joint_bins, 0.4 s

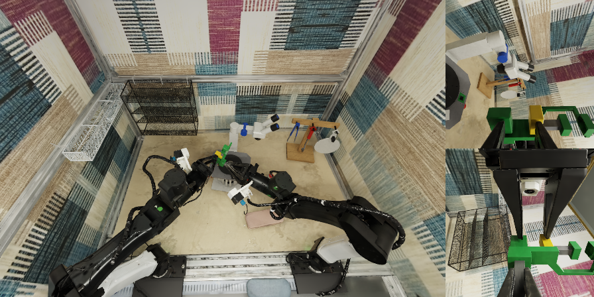R joints 43 83 35 64 -19 -84, 273 25 311, 45 86 25, -9 -23 97, 10. L joints -40 52 43 6 -3 -74, 276 83 344, 79 -61 -6, -11 -25 96, 30. Camera -112 56 884, 63 -1 -77, -3 -100 -1

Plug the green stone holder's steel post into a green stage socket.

128 127 128 127 128 128 0 128 119 131 115 131 130 92
